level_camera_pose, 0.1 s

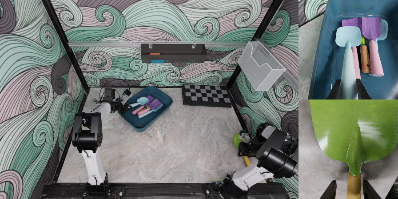R 541 865 313, -4 100 -9, 100 3 -6, 44. L -137 793 612, 54 67 51, 71 -4 -71, 25. Camera 884, 0 76 65, 100 0 0
R635716328496600491600503494044 L466698403554567551571496429025

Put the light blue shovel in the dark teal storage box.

R637717330499600494600500494044 L466702403554566552571498429000
